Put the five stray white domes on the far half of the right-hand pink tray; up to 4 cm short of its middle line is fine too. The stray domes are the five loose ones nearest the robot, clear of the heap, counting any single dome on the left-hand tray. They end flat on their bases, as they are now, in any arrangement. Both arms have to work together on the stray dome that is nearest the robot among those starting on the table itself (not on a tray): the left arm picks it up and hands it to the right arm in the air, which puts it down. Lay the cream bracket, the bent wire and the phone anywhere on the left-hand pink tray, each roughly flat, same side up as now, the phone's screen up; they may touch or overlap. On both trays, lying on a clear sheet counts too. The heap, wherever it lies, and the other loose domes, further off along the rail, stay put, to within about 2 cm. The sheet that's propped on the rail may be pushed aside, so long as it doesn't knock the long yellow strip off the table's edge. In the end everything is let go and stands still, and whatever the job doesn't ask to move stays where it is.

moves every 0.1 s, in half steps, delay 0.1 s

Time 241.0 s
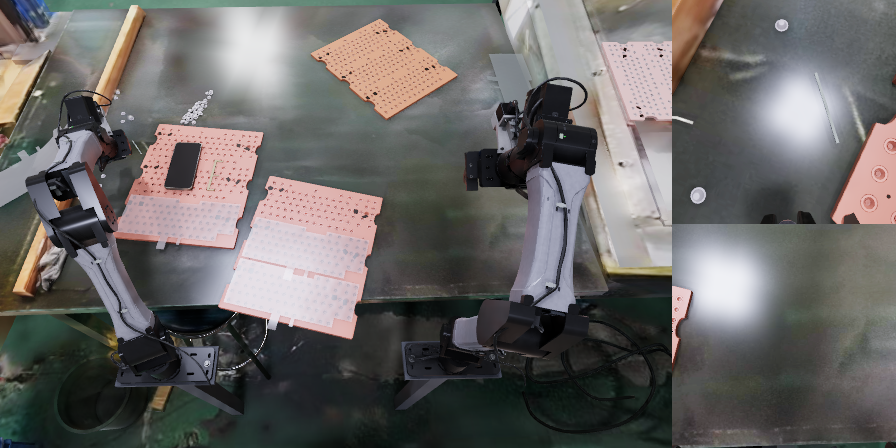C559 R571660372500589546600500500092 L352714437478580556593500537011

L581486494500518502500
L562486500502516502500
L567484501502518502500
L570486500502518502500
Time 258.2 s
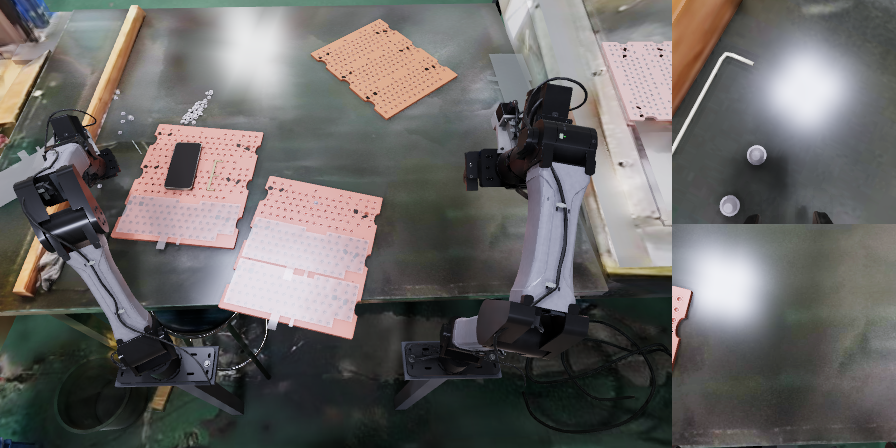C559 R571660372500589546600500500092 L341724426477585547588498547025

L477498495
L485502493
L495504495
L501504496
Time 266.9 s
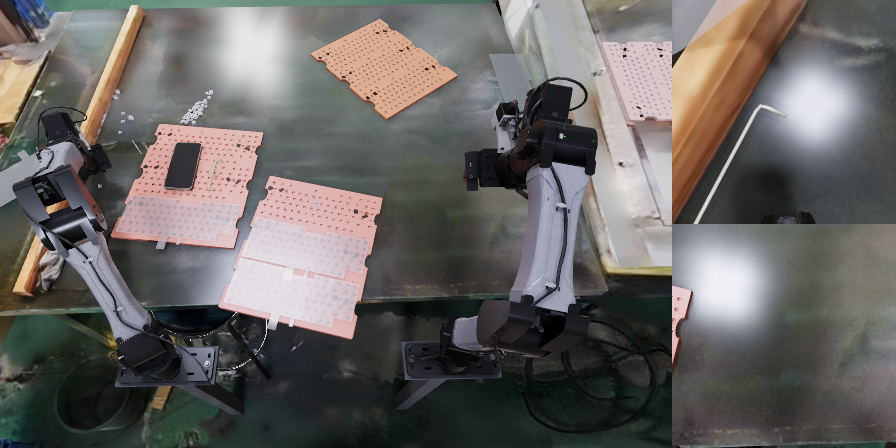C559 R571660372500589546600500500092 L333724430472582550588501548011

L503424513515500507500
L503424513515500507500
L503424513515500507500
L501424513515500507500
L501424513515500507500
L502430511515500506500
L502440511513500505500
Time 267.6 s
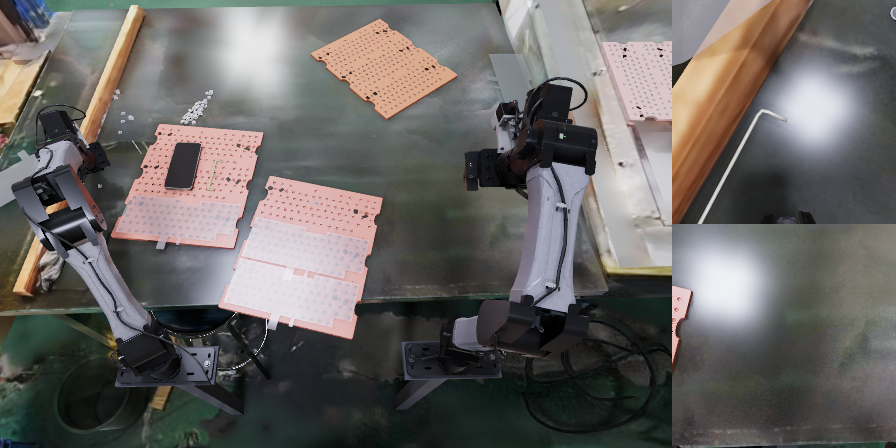C559 R571660372500589546600500500092 L333722431471581551588501548011

L502448511511500505500
L502450511511500505500
L533444508509506504500
L562436508509512504500
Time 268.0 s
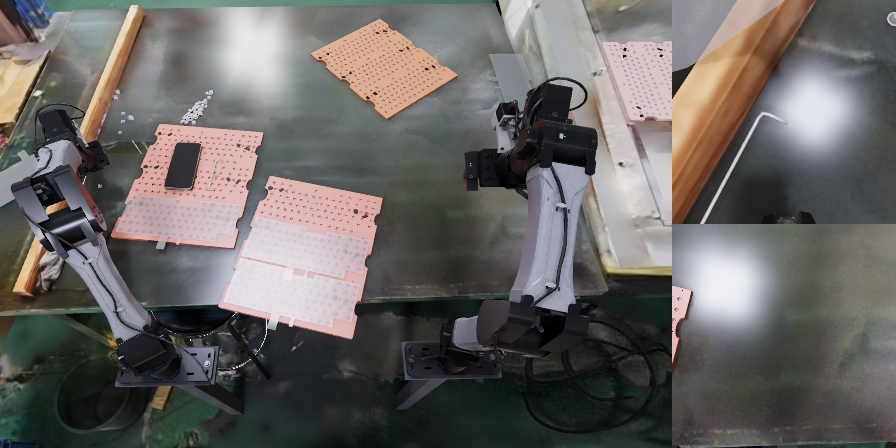C559 R571660372500589546600500500092 L333721431471581551588501548011

L589432506509518504500
L577430512511516505500
L576434509509518504500
L574438507509518504500
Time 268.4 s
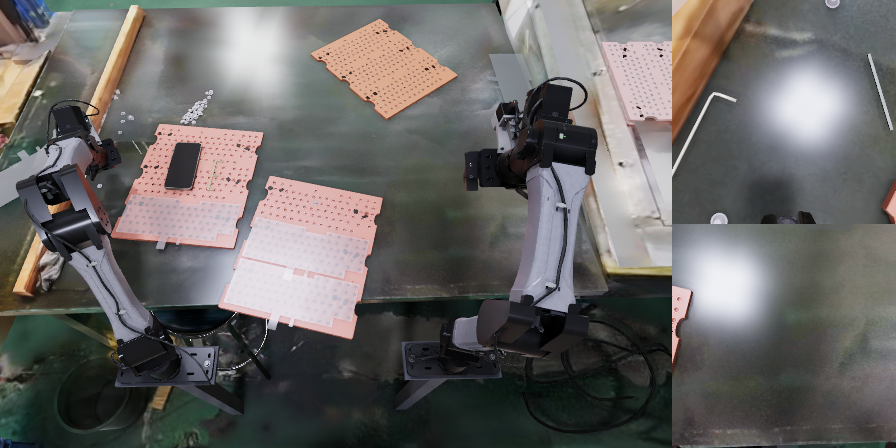C559 R571660372500589546600500500092 L344717431475581553591501542011

L586444501507520504500
L573446502508516502500
L579444504508518502500
L582444502508518502500
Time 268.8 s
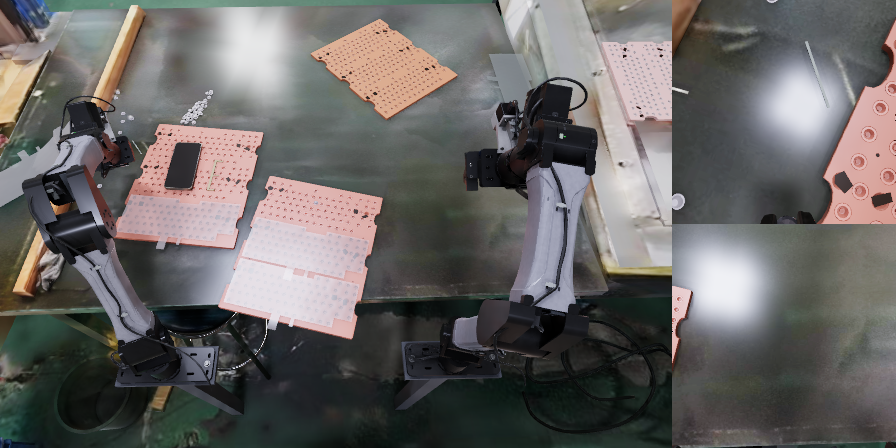C559 R571660372500589546600500500092 L355714431479581555594501534011

L592448494506520501500
L577450497506518501500
L579450497504518501500
L579450496504518501500
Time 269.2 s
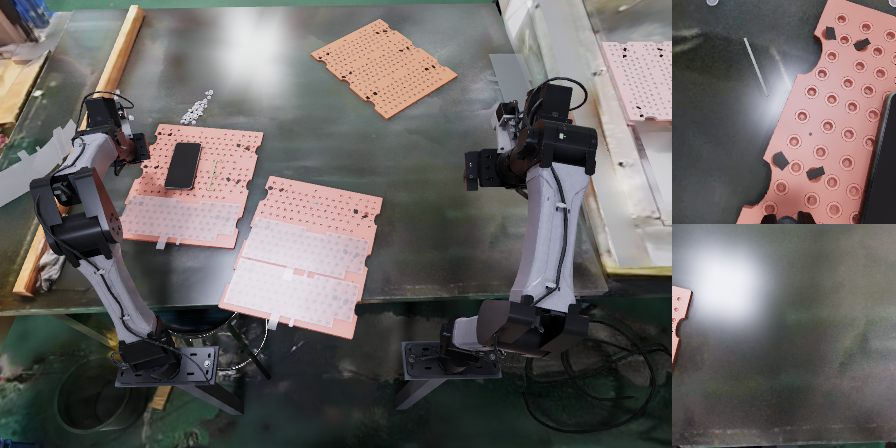C559 R571660372500589546600500500092 L367710431483581557597502526011

L590452492504518501500
L578454491504516501500
L578452491504516501500
L576454491504516501500
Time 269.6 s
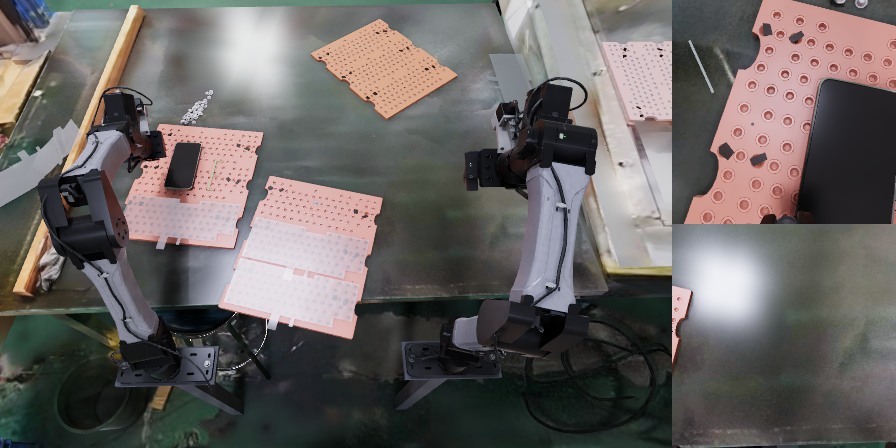C559 R571660372500589546600500500092 L380707431489581557599502517011

L587452489502518500500
L572456490504514501500
L576454489504516501500
L574452488504514499500
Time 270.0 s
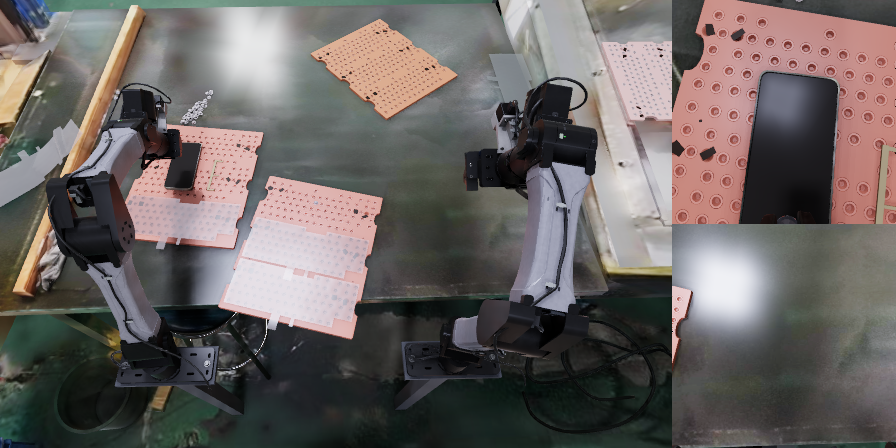C559 R571660372500589546600500500092 L392705430494582557600502508011

L585448487504516499500
L572450490506514499500
L573450486506514499500
L574450482506514499500
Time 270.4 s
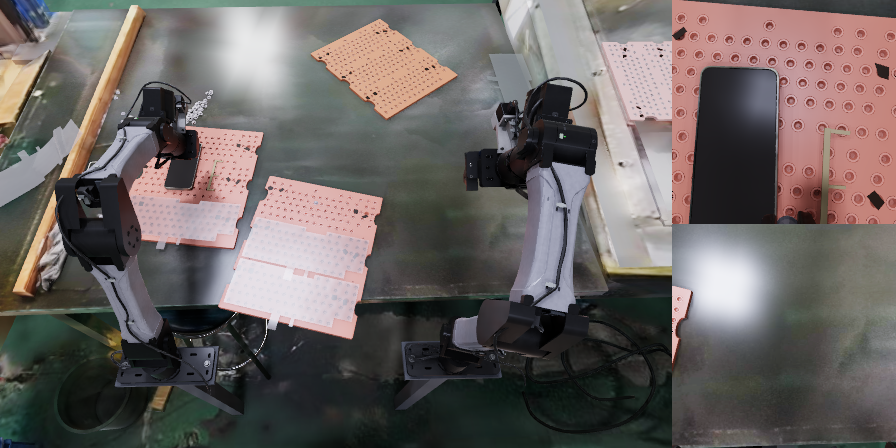C559 R571660372500589546600500500092 L404704429499583555600502499011

L583452476506518499500
L570454479506514499500
L568464470506516499500
L566474464504516499500
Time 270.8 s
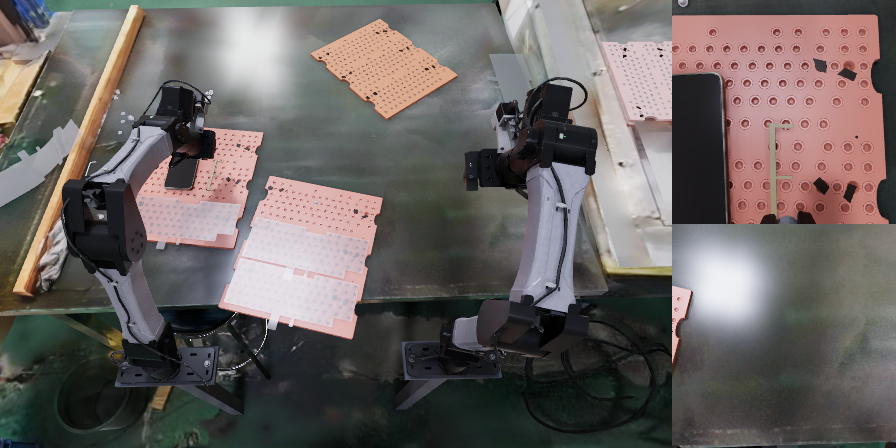C559 R571660372500589546600500500092 L416701426504583555599502489011

L576480456502518498500
L565476466504516499500
L569474467504516499500
L570476465505516497500
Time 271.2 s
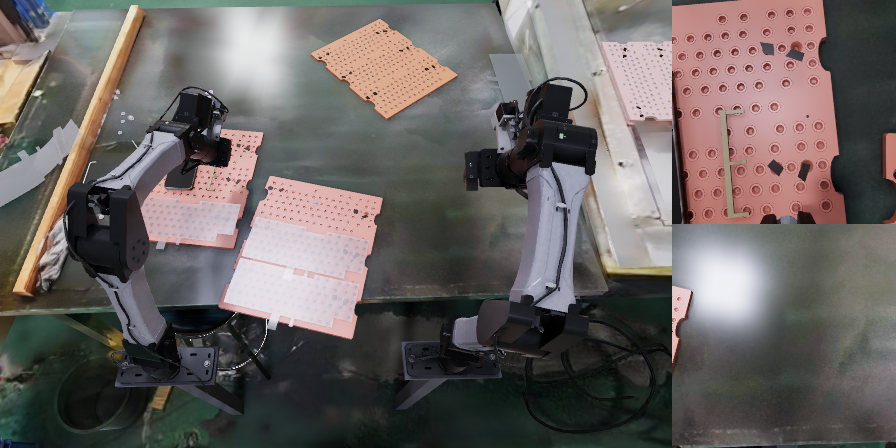C559 R571660372500589546600500500092 L427702421509584553598502481011

L577478458505520497500
L566478464505516497500
L565476466505516497500
L569476467505516497500
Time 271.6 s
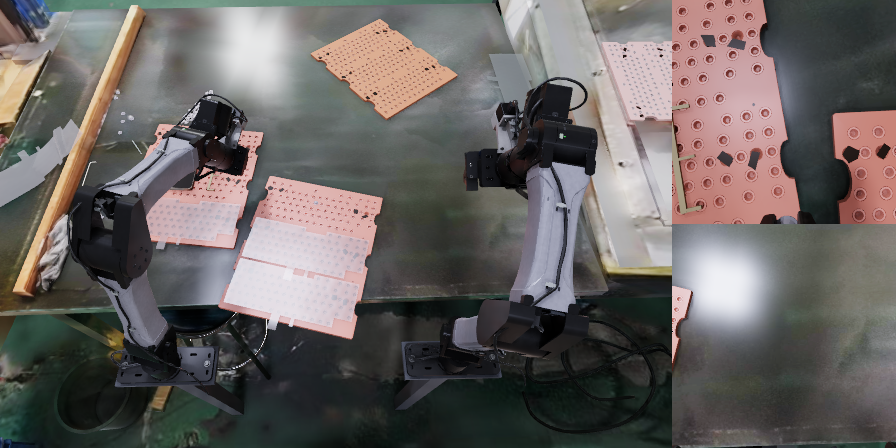C559 R571660372500589546600500500092 L438703416514585551596502471011

L579478459505520497500
L566478464505516497500
L564478463505516497500
L566476464505516495500
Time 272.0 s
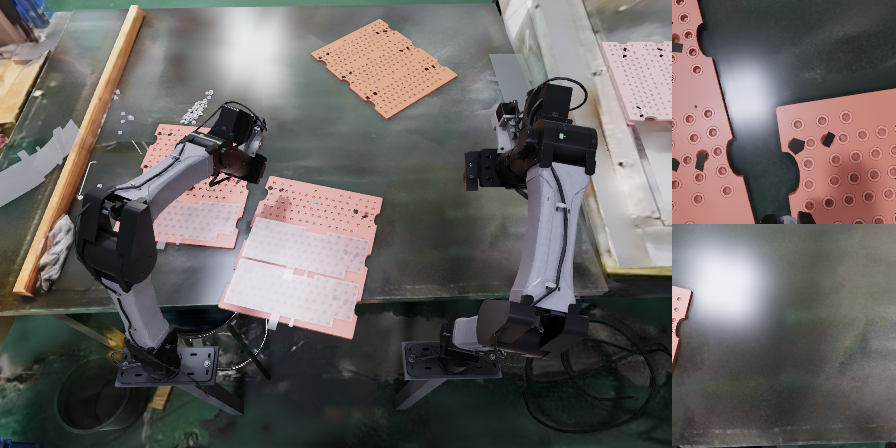C559 R571660372500589546600500500092 L449704410519586548592502461011

L577478458503518495500
L566478464503516495500
L567488468503516495500
L565500474503516495500
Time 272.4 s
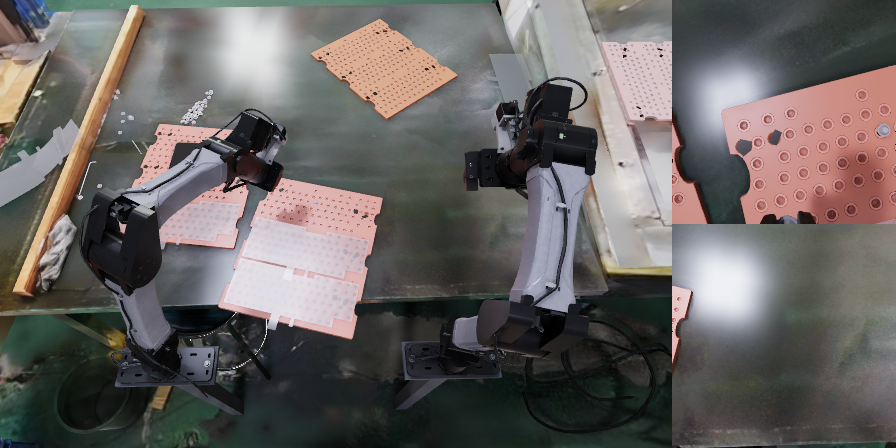C559 R571660372500589546600500500092 L460704405523586546588502452011

L567508474501516494500
L564534490501512494500
L554560506501508494500
L543582520
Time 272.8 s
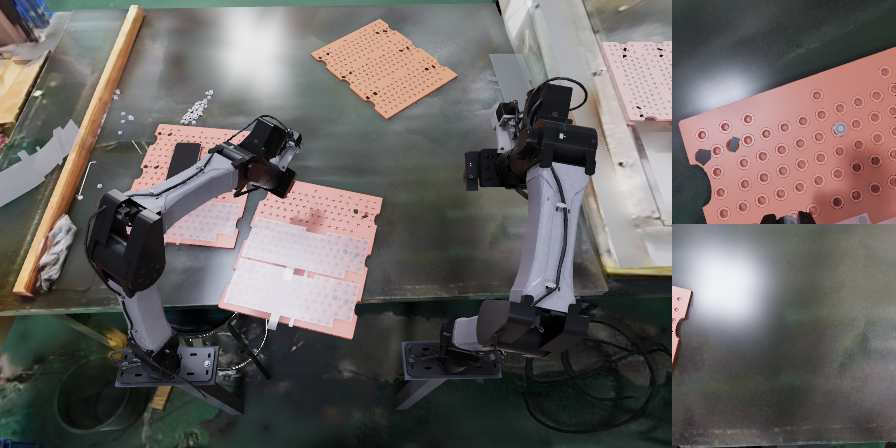C559 R571660372500589546600500500092 L468705402527585545584502446011

L538588523
L532556520503502495500
L532534520506502493500
L529524519506502491500
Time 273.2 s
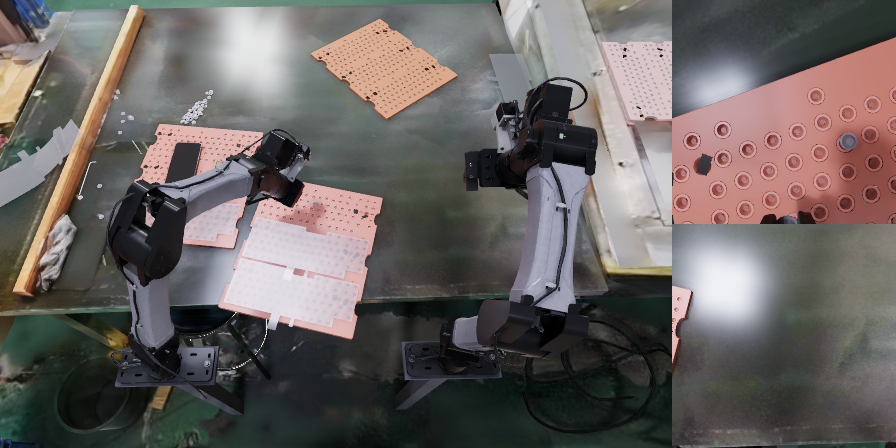C559 R571660372500589546600500500092 L471718404526587542583502445011

L529532517506500493500
L527540514503500495500
L526542512
L523538509
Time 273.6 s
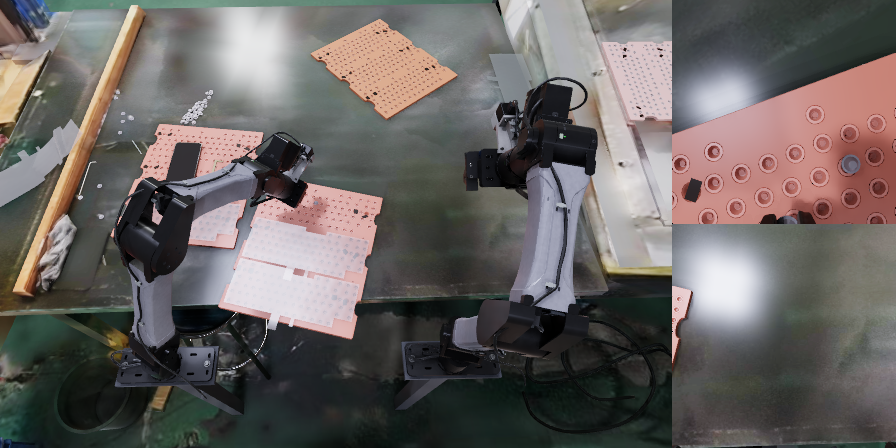C559 R571660372500589546600500500092 L473721406527586544583502444011

L521532509
L517522506
L517522506
L518524504
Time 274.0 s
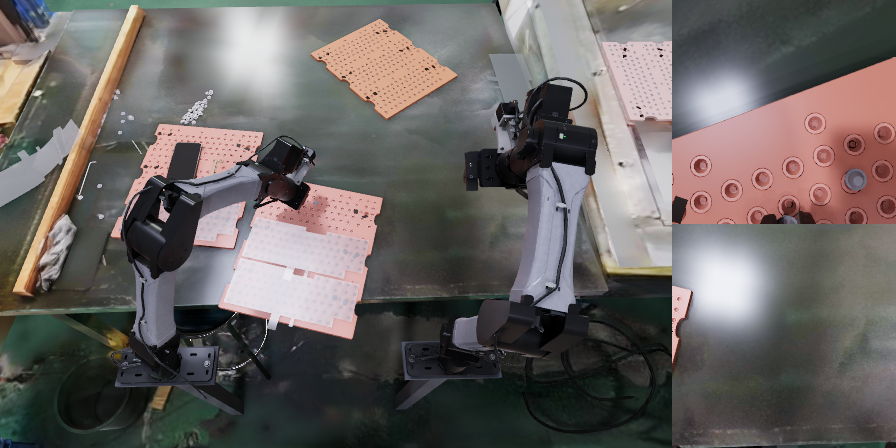C559 R571660372500589546600500500092 L474725407528586544583502444011

L517528506
L518530504
L516524504
L516516504
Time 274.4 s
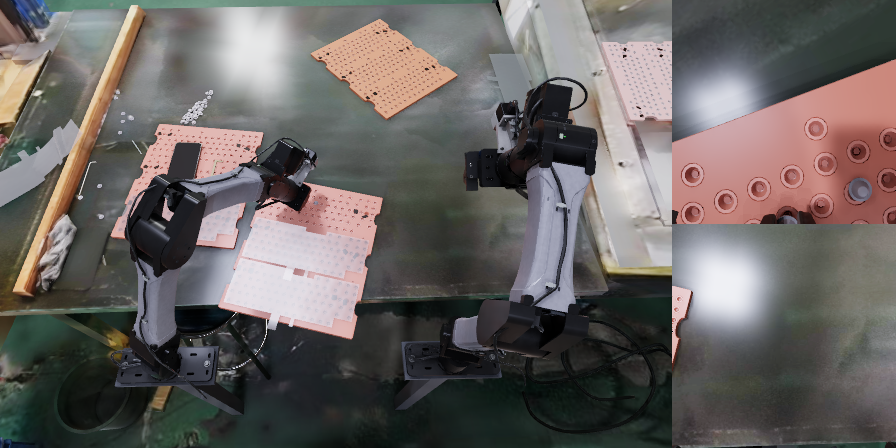C559 R571660372500589546600500500092 L475727408528586544583502444011

L514512503
L514510501
L514512501
L514512501
L512512501
L512512501
L512512501
L512512501
L512512501
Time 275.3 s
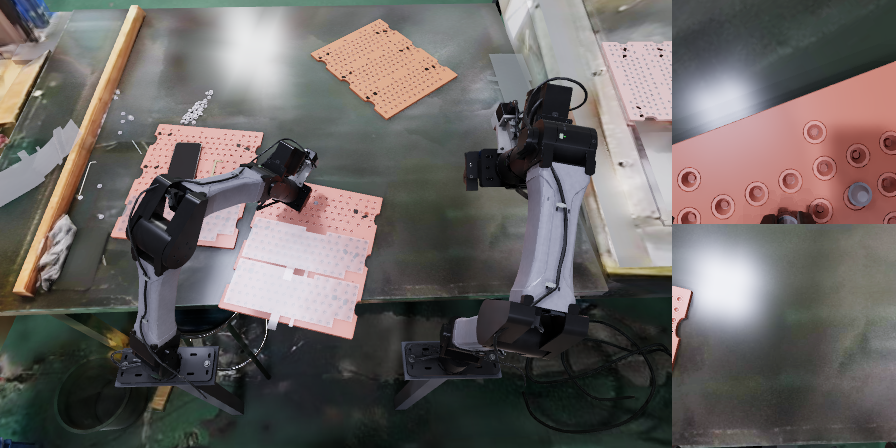C559 R571660372500589546600500500092 L475728408528585544583502444011

L510512500
L506508499
L502504500
hold
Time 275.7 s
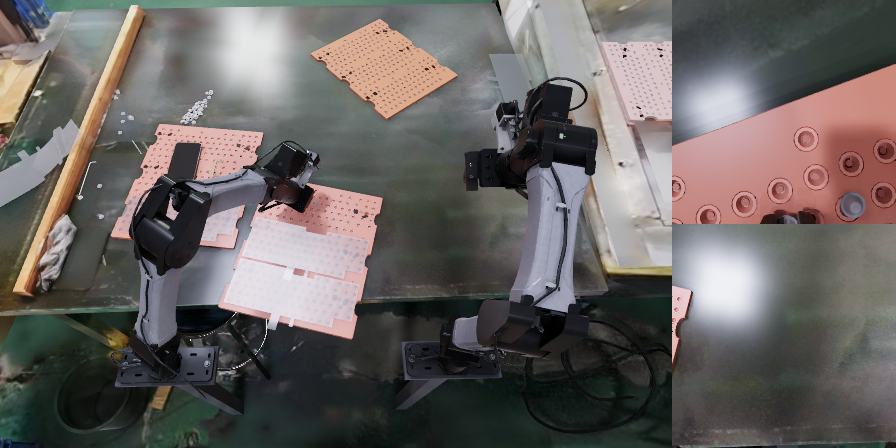C559 R571660372500589546600500500092 L477729408529585544583501444011

hold
hold
L498502500500500500514
L498502500500500500514
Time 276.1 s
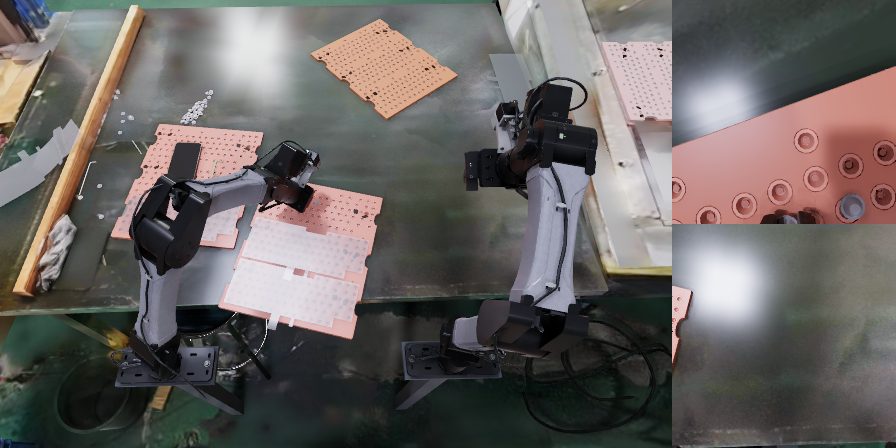C559 R571660372500589546600500500092 L477729408529585544583501444014

L498502500500500500509
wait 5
L502466502505500495500
L505430507512500491500
L494392517520498486500
L484352527527494482500
